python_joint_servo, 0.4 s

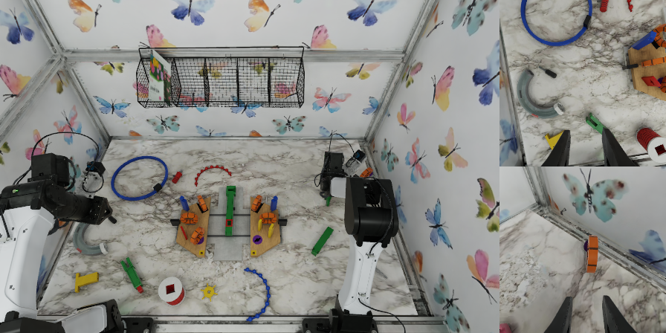R joints -3 123 71 9 43 29, 495 -442 62, 50 -70 -51, -80 -60 4, 32. L joints 13 68 72 -71 11 21, 249 335 234, 42 -7 -91, -17 -98 0, 32. Camera -122 -60 883, 63 0 -78, 0 -100 0
right.servo_j([-0.054, 2.143, 1.233, 0.153, 0.743, 0.501])
right.gripper.move(0.032)
left.servo_j([0.234, 1.182, 1.256, -1.246, 0.185, 0.374])
left.gripper.move(0.032)

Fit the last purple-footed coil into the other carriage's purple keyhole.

right.servo_j([-0.079, 2.184, 1.251, 0.228, 0.770, 0.507])
right.gripper.move(0.033)
left.gripper.move(0.033)
